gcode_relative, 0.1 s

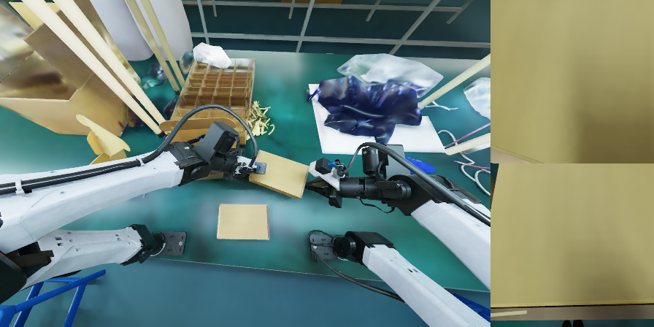R 180 -194 109, 20 70 -69, 92 -38 -12, 0. L 249 -5 94, 18 -63 -75, -93 14 -34, 0. Camera 66 4 554, 39 1 -92, 2 -100 -1

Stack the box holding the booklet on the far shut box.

T1 G91 G1 X-3.4 Y2.7 Z1.8 A0.1 B0.2 C0.3 S0.4
T2 G91 G1 X4.8 Y7.2 Z-3.4 A1.3 B-0.6 C1.9 S0.0
